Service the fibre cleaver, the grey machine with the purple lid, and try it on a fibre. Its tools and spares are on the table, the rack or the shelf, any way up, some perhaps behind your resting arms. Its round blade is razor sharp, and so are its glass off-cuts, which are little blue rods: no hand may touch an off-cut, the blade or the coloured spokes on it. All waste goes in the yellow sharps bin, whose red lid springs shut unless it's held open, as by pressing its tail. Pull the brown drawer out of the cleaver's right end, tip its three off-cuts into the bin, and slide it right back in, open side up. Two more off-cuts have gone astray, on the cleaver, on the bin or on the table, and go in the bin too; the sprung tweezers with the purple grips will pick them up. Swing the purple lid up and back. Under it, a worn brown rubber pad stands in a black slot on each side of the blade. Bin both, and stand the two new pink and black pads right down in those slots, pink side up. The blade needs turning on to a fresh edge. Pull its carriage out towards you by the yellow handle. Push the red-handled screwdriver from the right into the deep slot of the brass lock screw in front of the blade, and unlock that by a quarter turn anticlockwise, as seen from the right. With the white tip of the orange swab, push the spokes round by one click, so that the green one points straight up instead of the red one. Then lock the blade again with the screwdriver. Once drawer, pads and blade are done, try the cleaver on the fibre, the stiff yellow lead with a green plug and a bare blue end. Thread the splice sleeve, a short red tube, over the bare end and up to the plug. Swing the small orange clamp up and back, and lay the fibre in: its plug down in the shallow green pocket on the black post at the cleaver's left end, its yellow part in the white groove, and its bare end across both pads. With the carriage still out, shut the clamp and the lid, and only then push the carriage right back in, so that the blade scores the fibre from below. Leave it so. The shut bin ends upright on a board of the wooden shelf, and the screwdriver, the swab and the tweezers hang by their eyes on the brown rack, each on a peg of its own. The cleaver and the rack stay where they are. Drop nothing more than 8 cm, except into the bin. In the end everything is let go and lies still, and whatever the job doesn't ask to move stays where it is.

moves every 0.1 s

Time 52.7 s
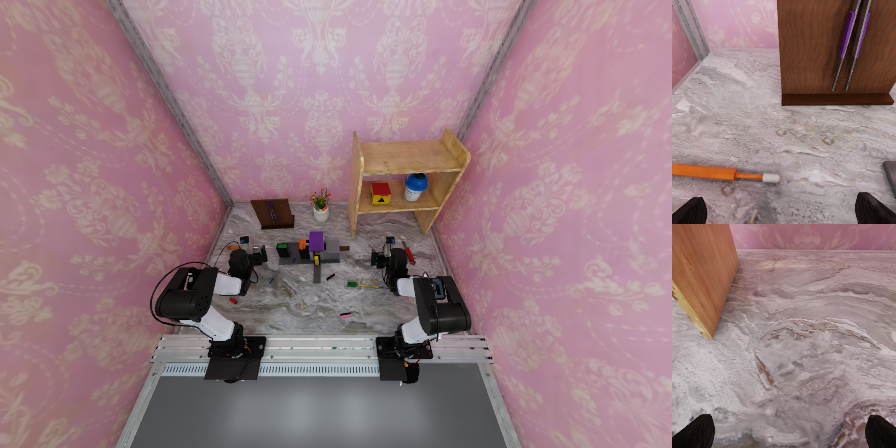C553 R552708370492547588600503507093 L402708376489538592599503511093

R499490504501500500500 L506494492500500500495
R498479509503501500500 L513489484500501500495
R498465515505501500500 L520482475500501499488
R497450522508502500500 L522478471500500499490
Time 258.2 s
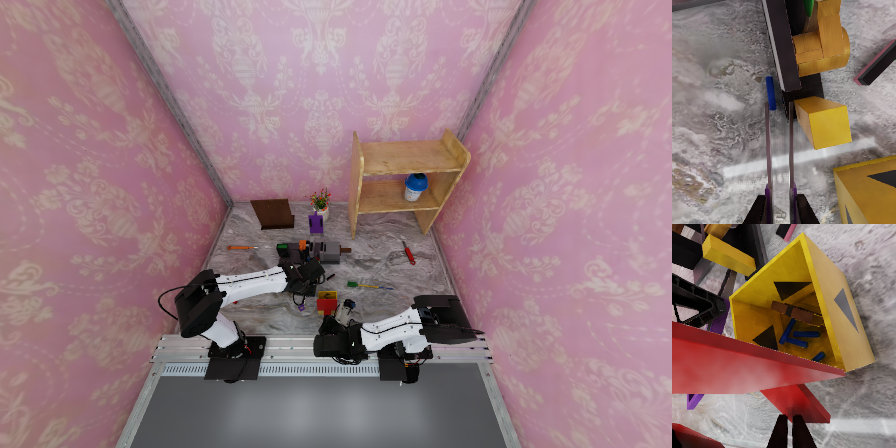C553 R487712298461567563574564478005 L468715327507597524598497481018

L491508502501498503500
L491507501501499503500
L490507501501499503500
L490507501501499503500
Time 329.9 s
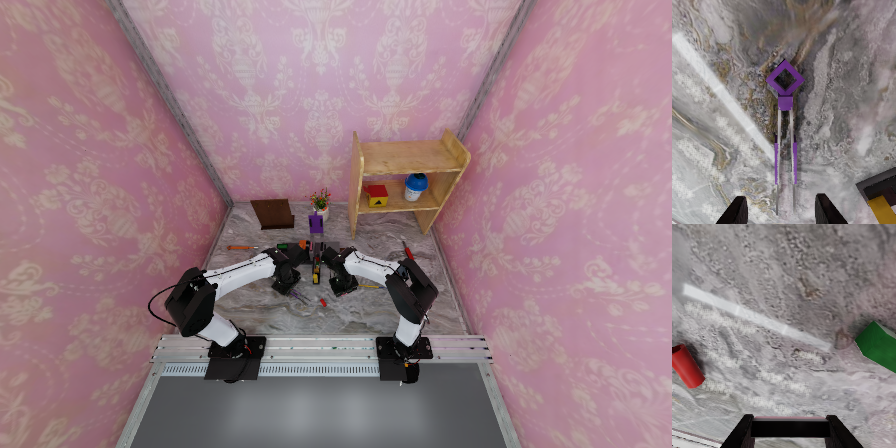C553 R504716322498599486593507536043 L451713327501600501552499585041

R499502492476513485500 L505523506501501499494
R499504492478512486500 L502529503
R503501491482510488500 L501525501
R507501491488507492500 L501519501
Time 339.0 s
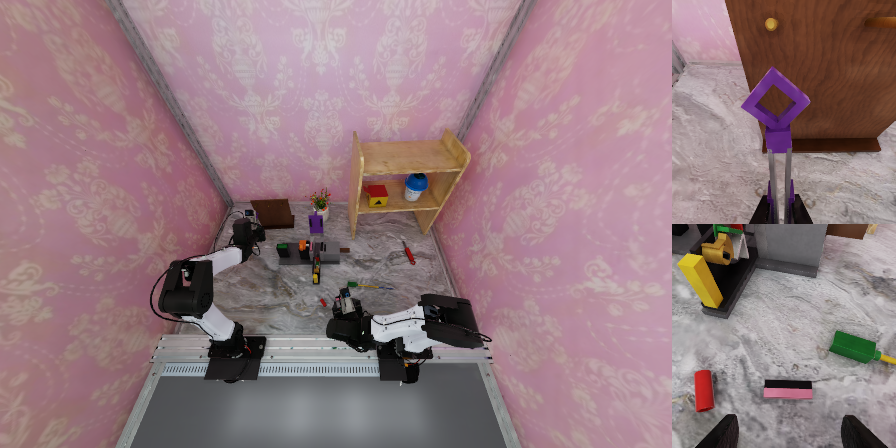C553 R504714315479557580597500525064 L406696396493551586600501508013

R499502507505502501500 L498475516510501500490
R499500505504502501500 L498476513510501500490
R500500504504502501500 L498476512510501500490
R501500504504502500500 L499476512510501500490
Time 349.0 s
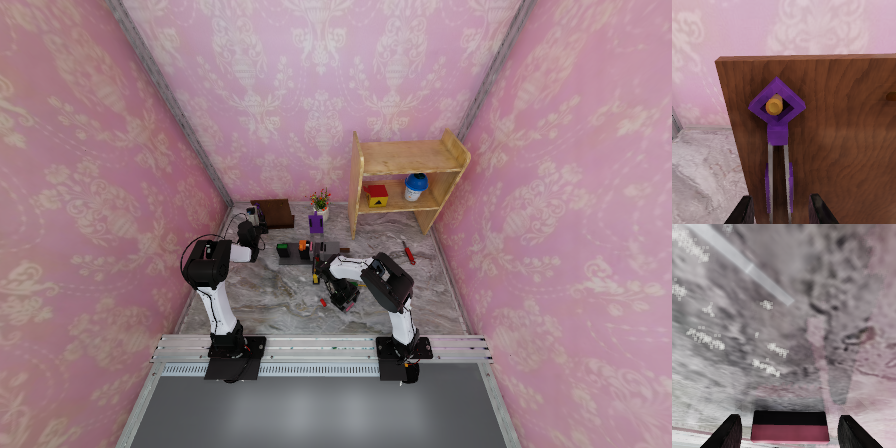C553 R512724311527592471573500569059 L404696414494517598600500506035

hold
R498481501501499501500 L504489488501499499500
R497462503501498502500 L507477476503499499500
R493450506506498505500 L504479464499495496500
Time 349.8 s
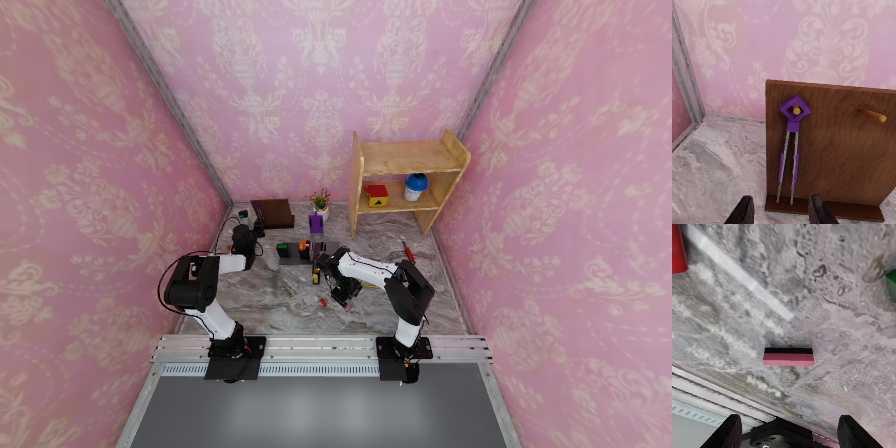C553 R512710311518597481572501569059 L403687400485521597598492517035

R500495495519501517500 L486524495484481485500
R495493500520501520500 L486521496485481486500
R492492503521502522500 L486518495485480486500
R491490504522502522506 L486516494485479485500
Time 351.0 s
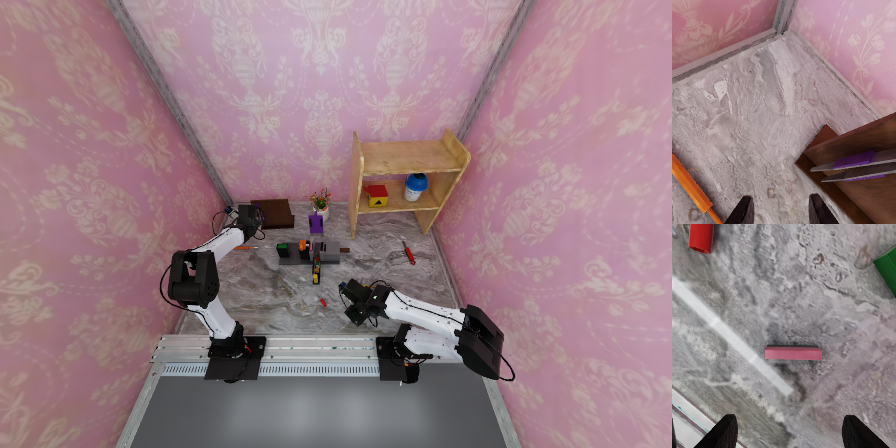C553 R517714305482597518571500570065 L393694398459566562563472572035

R484492515508502508500 L482531479478476485500
R488493512506502507500 L483529479479476485500
R489493511506502506500 L485528478479477485500
R491494509505501505500 L488529477478477484500
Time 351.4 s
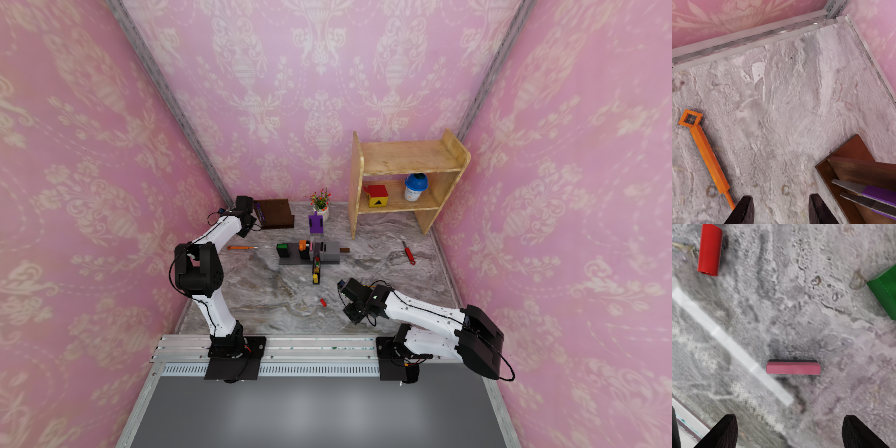C553 R515713307479595521572500570065 L387697396458580543542475587035

R493495506504501504500 L489529476478478484500
R496497504502501503500 L490529475478478483500
R498498502 L490528473477478483500
L491529473477478483500
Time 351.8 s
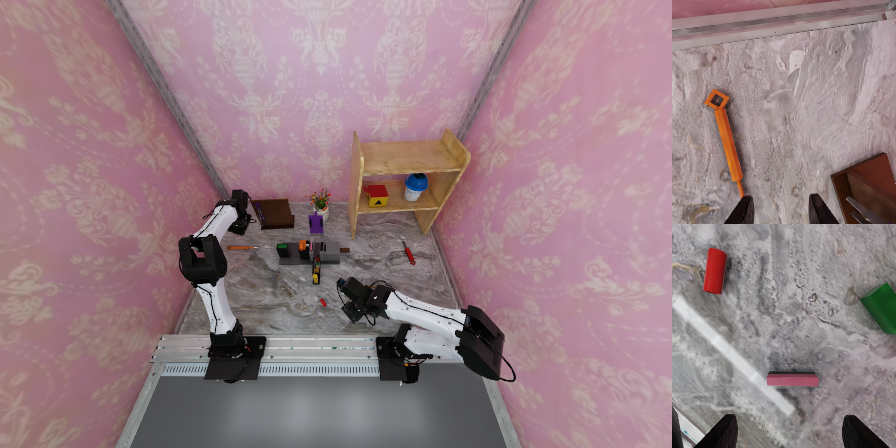C553 R513712308476594524572501569065 L383700395464590524520482596035

L491530472477478483500
L495532472480484487500
L498532472483490491500
L501529475486494494500
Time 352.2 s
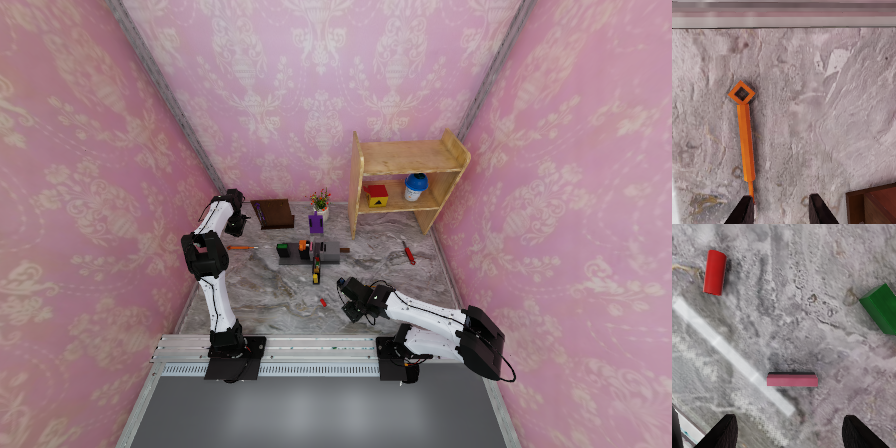C553 R513712308476594524573501569065 L380704392472595511505490599035

L501526481489497496500
L499527482490497498500
L497528483490498498500
L496526486491498499500
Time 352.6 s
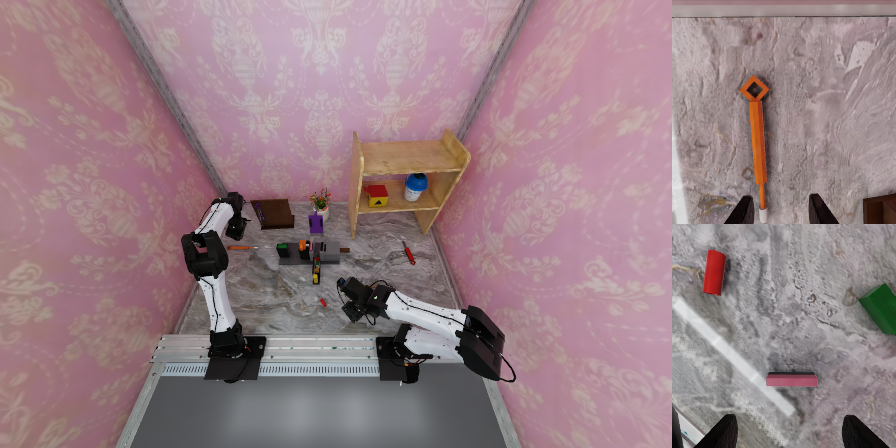C553 R513712309476594524573501569065 L380707390473596507503494600035

L496522489493498499500
L497520490493498499500
L499519489492499499500
L499516490493499499500
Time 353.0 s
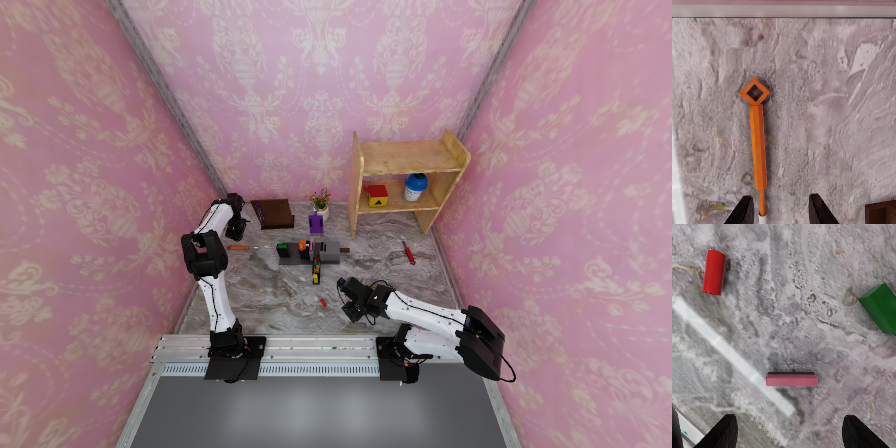C553 R513712308476594524573501569065 L379709390474596507503494600035

L499516490493499499500
L499517490492499499500
L499516489492499499500
L499515489492499499500
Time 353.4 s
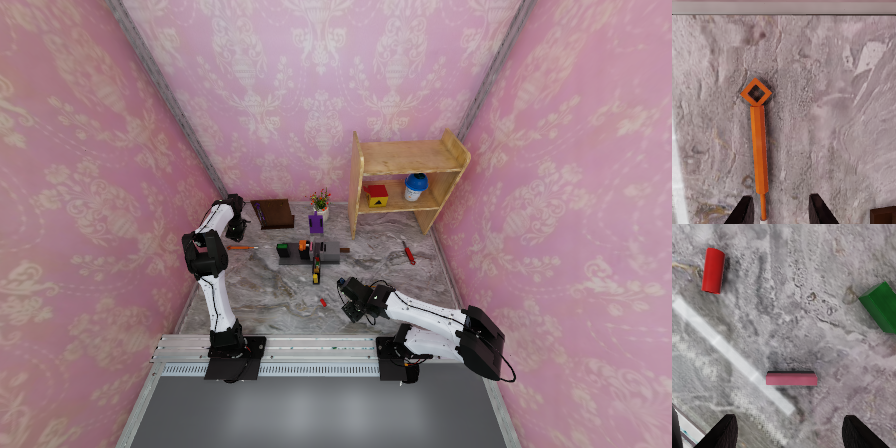C553 R513712308477594524573500569065 L379711389474596505502496600035

L500510491494499499500
L500504494497499500500
L500499497
hold
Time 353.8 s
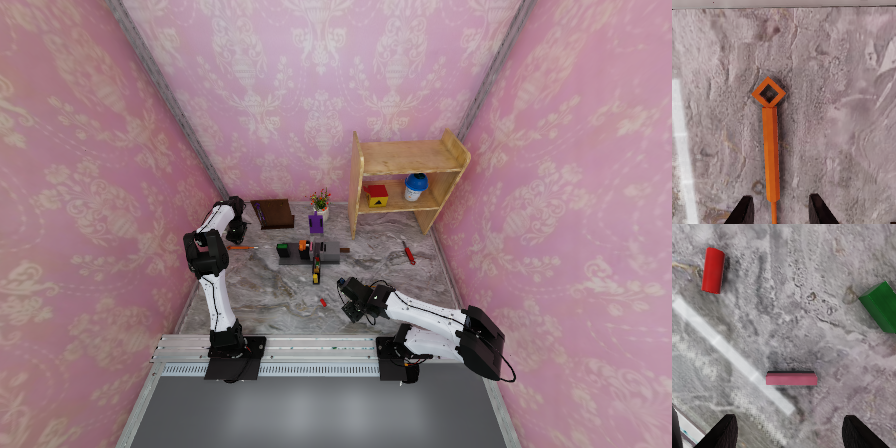C553 R513712308477594524573500569065 L379713387475597500502500600035

hold
hold
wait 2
R496508504501500501500 L497499502503500501500
R491516508502500503500 L493500504506501501500
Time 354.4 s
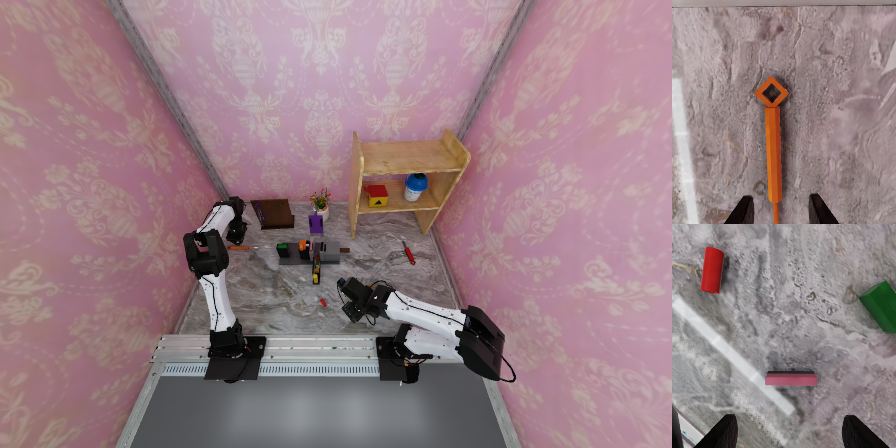C553 R513713308477594524573500569065 L379714386475597499501501600035

R491523510502500502495 L490507502506500502500
R490524510502500502495 L488508503507500502500
R489514509502500503500 L490500508507501502500
R490508508502499503500 L493499510506502502500
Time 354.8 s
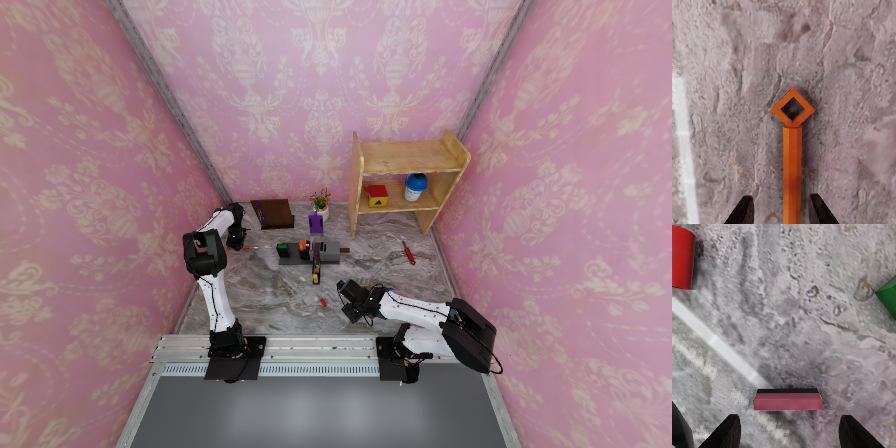C553 R513720310478595524574500568061 L377721384475597498499502600035

R492505506502499503500 L495498511505502501500
R495507504 L497502507504502501500
R497508501500499500500 L497505504
R497507502 L497508503501502501500
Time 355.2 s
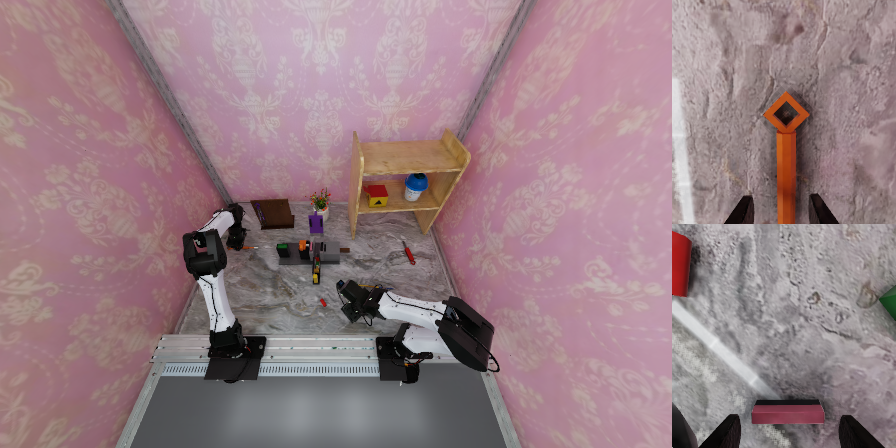C553 R513722310477594524574501567061 L377722384475597499500500600035

R497505502 L497504505
R497503502 L497504506
R497502501 L496507504501501501500
R497502501 L496510503
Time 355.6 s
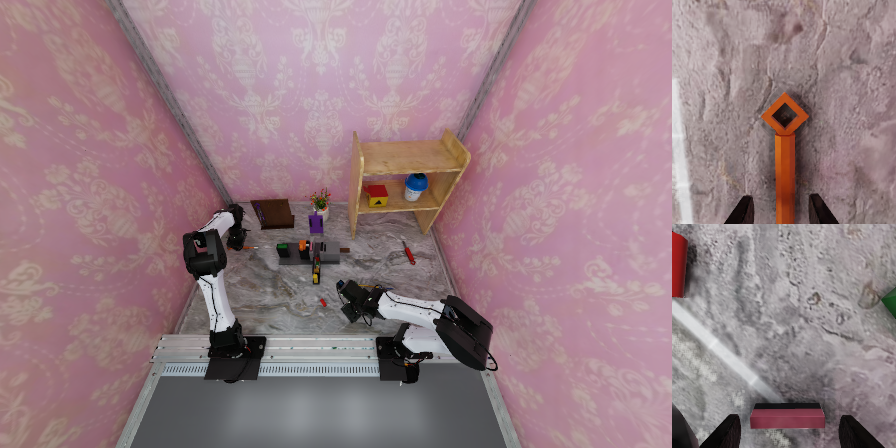C553 R513723310477594524574501567061 L376723385474597500500500600035

R497502501 L497510502
R497502501 L497509502
R498501501 L498507502
R498501501 L498506502
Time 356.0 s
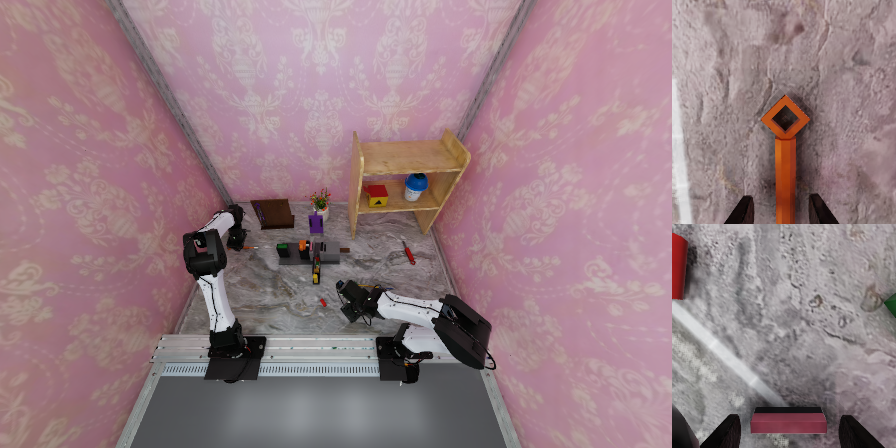C553 R512723311477594524574501568061 L376723385474597500499499600035

L498506502
L498506501
L498504501
L498502500
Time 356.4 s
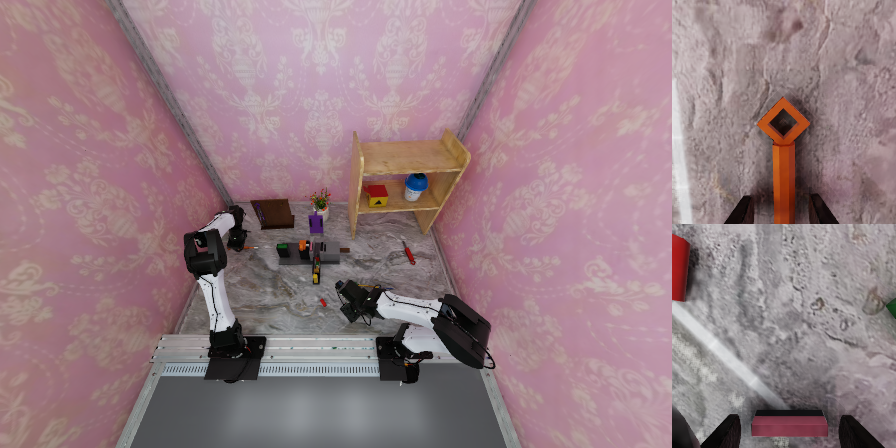C553 R512723311476594524573501568061 L376725385474597500500500600035

hold
hold
R500500500500500499478 L499499500500500500471
R500500500500500499478 L500499500499500500471
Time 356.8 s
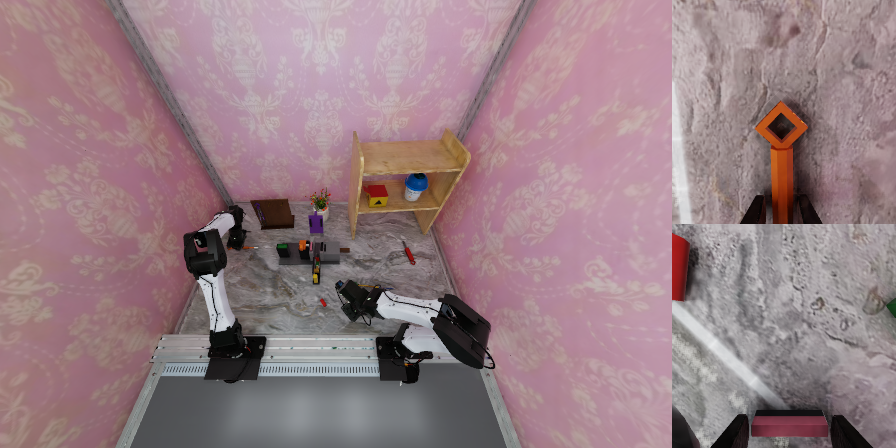C553 R512723311477594524573501568047 L375725385474596501501499600016

R500499500500500499488 L501499500499500499486
R500499500500500500495
R500499500500500500495
hold
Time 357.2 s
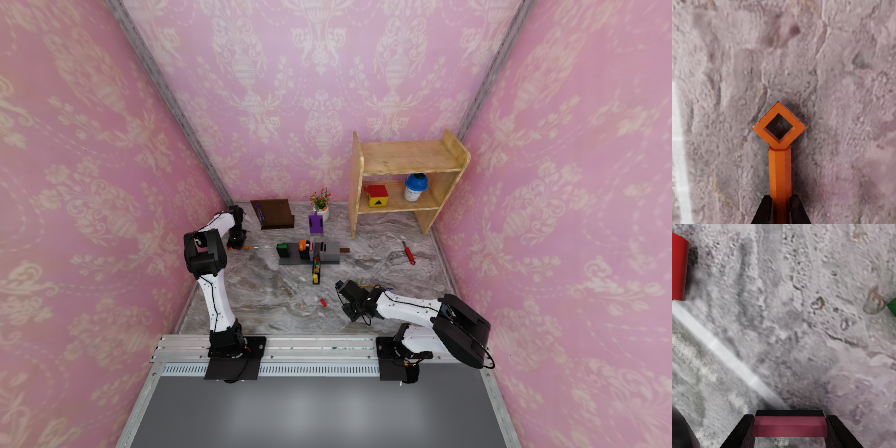C553 R512723311477594524573501568043 L375725385474597500501500600011

R500499500500500500506
hold
hold
hold
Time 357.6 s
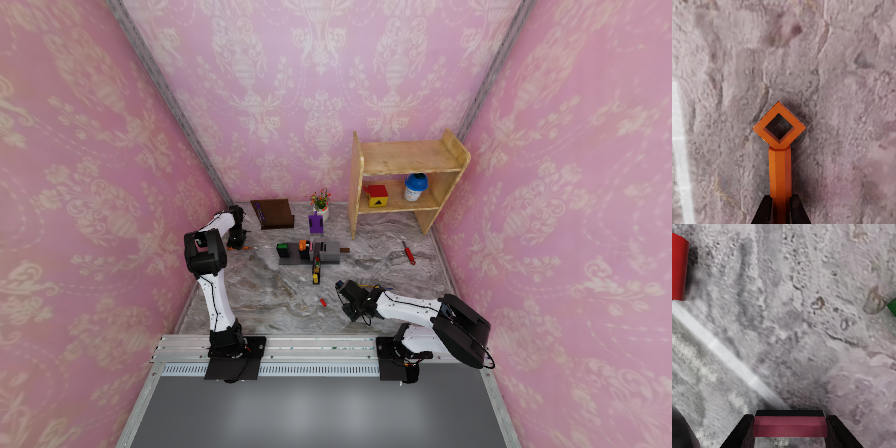C553 R512723311477594524573501568043 L375725385474597499501501600011

hold
hold
L500499502
hold
hold
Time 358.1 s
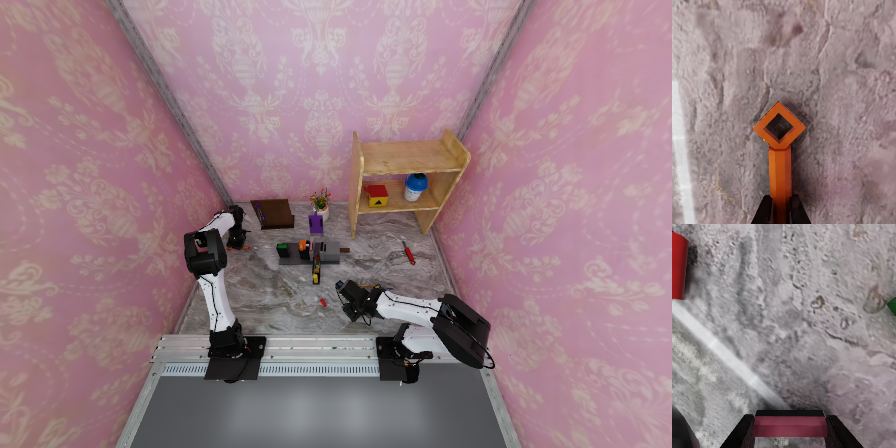C553 R512723311477594524573501568043 L375725385474597499501501600011

hold
R499481498499498500500
R499463495498497501500
R492450505499492501500
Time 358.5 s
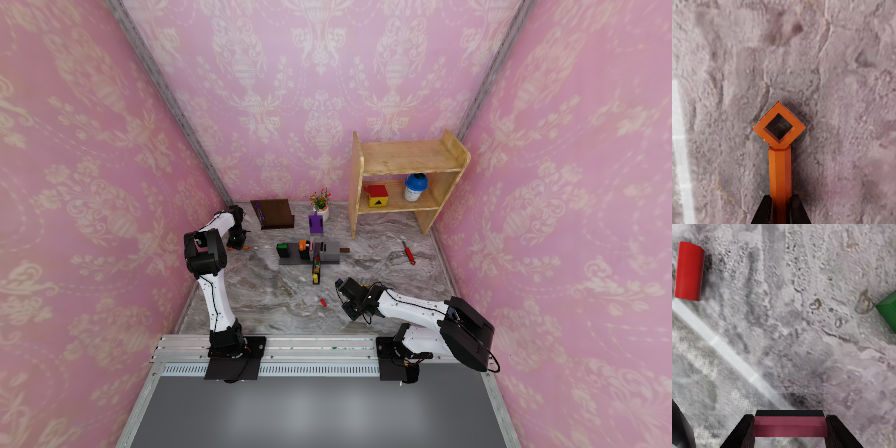C553 R511717311476594524572501569043 L375725385475597499501501600011

R487450514500487500500
R488466523500484497500
R488481526500483496500
R487489528500483496500
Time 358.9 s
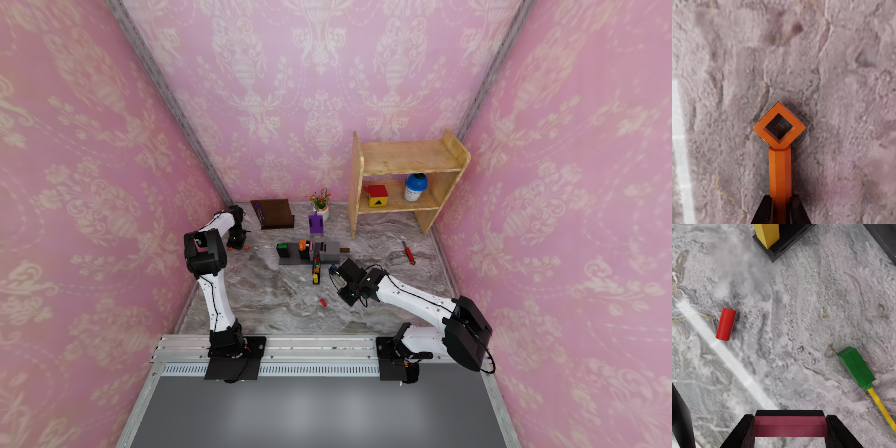C553 R506704320473594523564500577043 L375725385475597499501501600011

R487492522500485498500
R484489525502486500500
R482488529502486501500
R480487535502485500500
